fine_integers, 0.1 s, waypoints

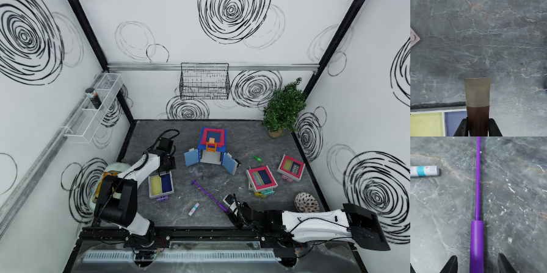R 113 -64 49, 48 55 -68, 75 -66 0, 39. L 333 256 74, 31 7 -95, 22 -97 0, 18. Camera -126 52 888, 64 0 -77, 0 -100 1
11337,-6441,4942,-23794,-10814,-10279,3941,33260,25624,7352,-30496,-3441,-4919,1788

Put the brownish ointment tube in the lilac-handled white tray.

11290,-6360,5039,-23796,-10756,-10318,4000,26398,25527,7539,-30450,-3224,-5421,1120
